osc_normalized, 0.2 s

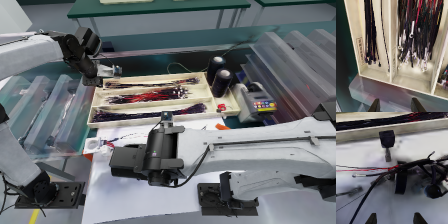R 120 -106 161, 59 -5 -81, -5 -100 3, 42. L 427 198 160, 37 5 -93, -92 -10 -37, 37. Camera -65 -108 607, 59 0 -81, 0 -100 0

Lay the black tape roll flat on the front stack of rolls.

[-0.005, -0.002, -0.082, 0.011, -0.004, -0.020, 0.09, 0.000, 0.000, 0.000, 0.000, 0.000, 0.000, 0.21]
